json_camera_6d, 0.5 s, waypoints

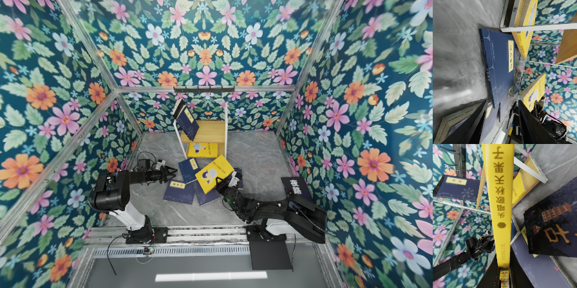R 11 200 809, -47 -49 73, 47 57 68, 11. L -266 186 918, 82 -1 57, 39 -73 -57, 51. Camera 891, 0 -64 -77
{"right": {"position": [0.011, 0.200, 0.809], "rotation": [0.751, -0.659, 0.034, 0.467, 0.567, 0.678], "gripper": 0.011}, "left": {"position": [-0.266, 0.186, 0.918], "rotation": [-0.423, -0.685, 0.593, 0.387, -0.728, -0.566], "gripper": 0.051}}

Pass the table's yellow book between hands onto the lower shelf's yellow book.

{"right": {"position": [-0.037, 0.159, 0.826], "rotation": [0.973, -0.229, 0.000, 0.154, 0.657, 0.738], "gripper": 0.000}, "left": {"position": [-0.266, 0.186, 0.918], "rotation": [-0.419, -0.692, 0.588, 0.391, -0.722, -0.571], "gripper": 0.050}}
